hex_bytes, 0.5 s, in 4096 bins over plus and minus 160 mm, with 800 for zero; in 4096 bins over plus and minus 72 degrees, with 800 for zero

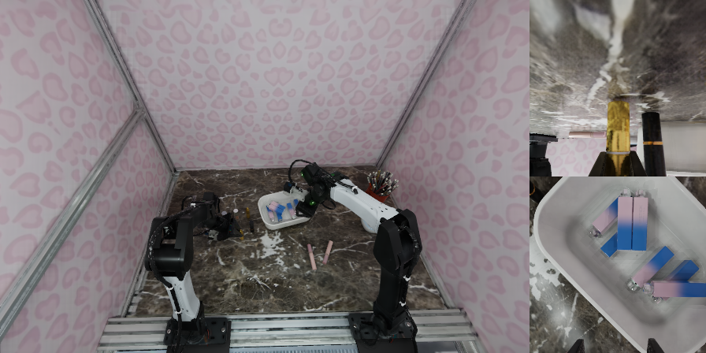R 145 761 482, -29 94 16, 49 0 87, 47. L -111 842 418, 67 74 2, -2 -1 100, 17. Camera 893, 0 75 66, 100 1 0

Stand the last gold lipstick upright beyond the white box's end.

8008008008008008007F77FC7FE7E480080080098F
